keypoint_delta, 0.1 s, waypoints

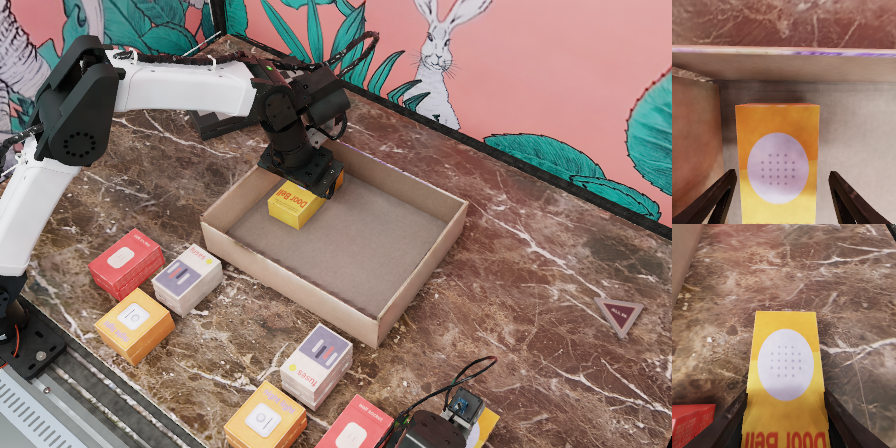R 130 781 288, 45 69 57, 79 0 -61, 61. L -50 771 743, 17 96 24, 82 -1 -57, 82. Camera 813, 0 76 65, 100 0 0

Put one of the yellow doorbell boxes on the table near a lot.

R500500500506500496494500504 L498508501503502497496501502
